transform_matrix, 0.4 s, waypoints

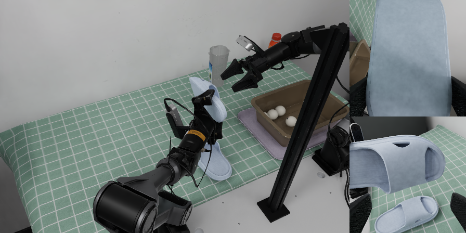R 262 -38 249, 12 90 -42, 93 -25 -27, 99. L 173 77 257, 63 -78 -2, 29 21 93, 90. Camera -393 477 872, 65 -32 -69, -44 -90 0
right matrix: 0.343 0.932 0.120 0.262 0.359 -0.248 0.900 -0.038 0.868 -0.265 -0.420 0.249; gripper: 0.099
left matrix: 0.721 0.292 0.628 0.173 0.593 0.210 -0.778 0.077 -0.359 0.933 -0.022 0.257; gripper: 0.090

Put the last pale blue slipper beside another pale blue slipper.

right matrix: 0.330 0.943 0.043 0.254 0.313 -0.152 0.938 -0.033 0.891 -0.296 -0.345 0.257; gripper: 0.100
left matrix: 0.711 0.358 0.605 0.163 0.539 0.275 -0.797 0.074 -0.451 0.892 0.002 0.260; gripper: 0.050
